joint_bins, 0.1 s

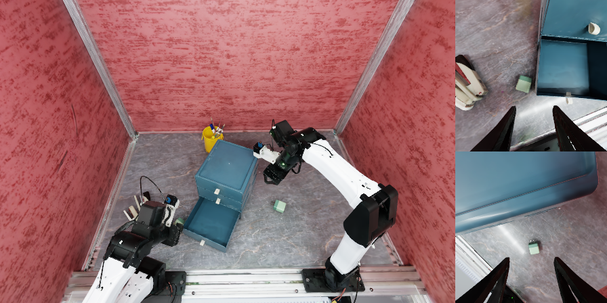R joints 28 99 97 -74 -8 -23, 316 -114 200, 16 23 -96, 78 -63 -2, 64. L joints -19 29 33 -59 2 -2, 155 244 125, 52 -22 -83, -33 -94 4, 53. Camera -141 57 880, 65 -1 -76, -2 -100 0

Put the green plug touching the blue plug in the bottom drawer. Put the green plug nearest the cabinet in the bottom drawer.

126 127 121 127 130 121 191 168 143 129 123 150 170 163
